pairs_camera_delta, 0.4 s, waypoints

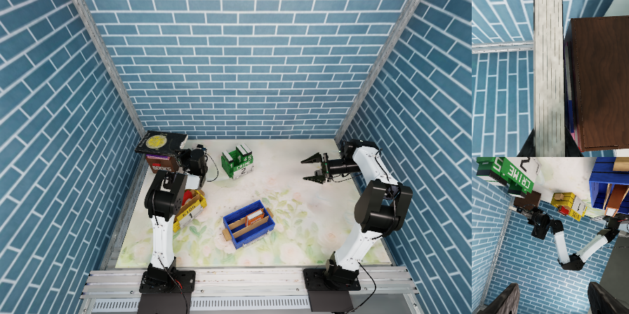R 274 52 797, -93 14 33, 1 94 -35, 64. L -295 -22 973, -79 -45 41, 0 68 73, 20. Camera 895, 1 -65 -76

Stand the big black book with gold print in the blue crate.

R: position x=+0 y=+0 z=+0 rotation rx=-0.1 ry=+0.0 rz=-0.1 grip=+1 | L: position x=+0 y=-11 z=-17 rotation rx=+2.4 ry=+0.0 rz=-0.5 grip=-20
